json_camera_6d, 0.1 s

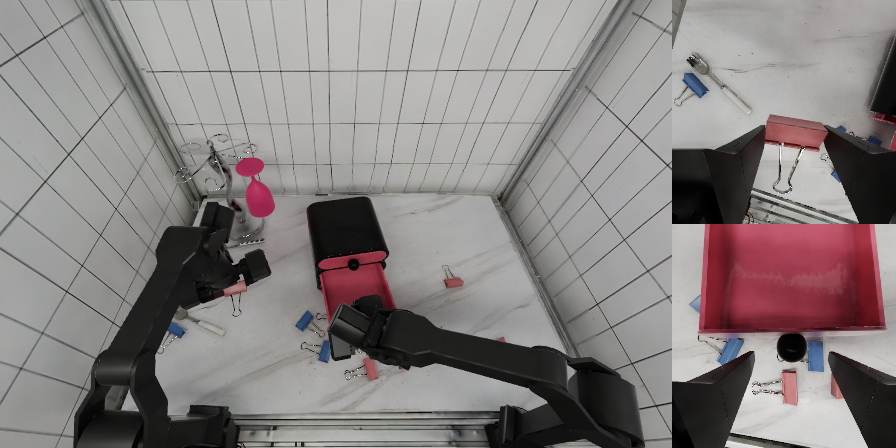R 74 253 685, -8 23 97, 98 -14 11, 68. L -235 147 679, -3 48 88, 91 -35 22, 48. Camera 802, 0 -64 -77
{"right": {"position": [0.074, 0.253, 0.685], "rotation": [-0.157, -0.963, 0.218, 0.985, -0.136, 0.109], "gripper": 0.068}, "left": {"position": [-0.235, 0.147, 0.679], "rotation": [-0.415, -0.805, 0.424, 0.909, -0.354, 0.218], "gripper": 0.048}}

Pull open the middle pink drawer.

{"right": {"position": [0.074, 0.246, 0.672], "rotation": [-0.154, -0.964, 0.218, 0.985, -0.133, 0.111], "gripper": 0.068}, "left": {"position": [-0.235, 0.147, 0.679], "rotation": [-0.415, -0.805, 0.424, 0.910, -0.354, 0.218], "gripper": 0.036}}
